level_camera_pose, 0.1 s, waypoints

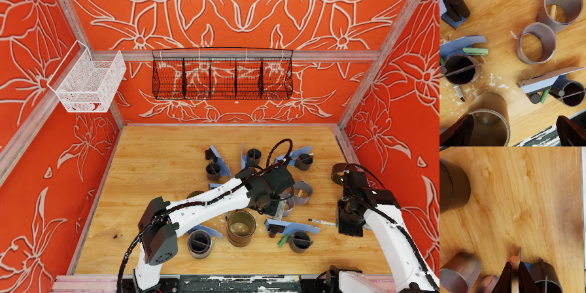R 412 774 299, 16 98 10, -24 14 -96, 9. L 146 729 349, 24 93 27, 90 -11 -42, 91. Camera 894, 0 77 64, 100 0 0
R603694325516598510476514404009 L537682337524593527590489458091

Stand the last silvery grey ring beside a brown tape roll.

R604690332528594520485525404000 L529685333518595525593491466093
